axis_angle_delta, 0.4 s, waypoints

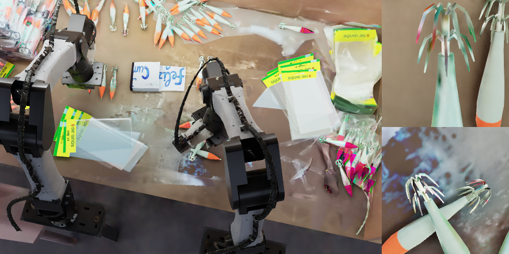R 255 -83 49, -23 15 -96, 66 75 -4, 36. L 339 255 42, 1 0 -100, 16 -99 0, 13. Camera -75 -114 1168, 30 6 -95, 21 -98 0

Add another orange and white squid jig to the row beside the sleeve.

right position: 0.5 1.0 -2.6; rotation: 0.56 -0.77 0.31 3.0; gripper: 3.5
left position: 0.1 0.0 -2.4; rotation: -0.13 0.99 -0.01 1.0; gripper: 0.8
